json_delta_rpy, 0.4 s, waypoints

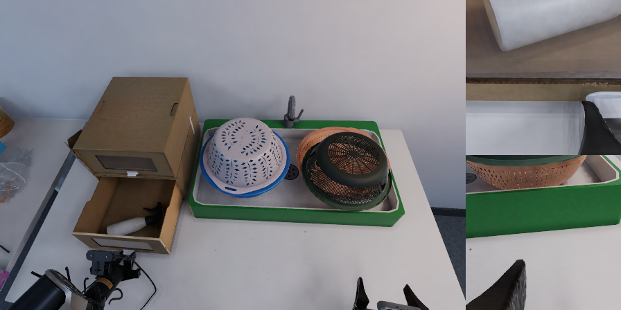R 176 -301 141, 95 -7 -31, -8 -100 -1, 100. L 238 412 20, 79 0 -61, 0 -100 -1, 31. Camera -6 -2 889, 60 11 -79, 9 -99 -6

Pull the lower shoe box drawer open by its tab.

{"right": {"position": {"x": 0.0, "y": 0.0, "z": 0.1}}, "left": {"position": {"x": -1.1, "y": -1.8, "z": -0.9}, "rotation": {"roll": 0.0, "pitch": 0.1, "yaw": 0.0}, "grip": 0.70}}
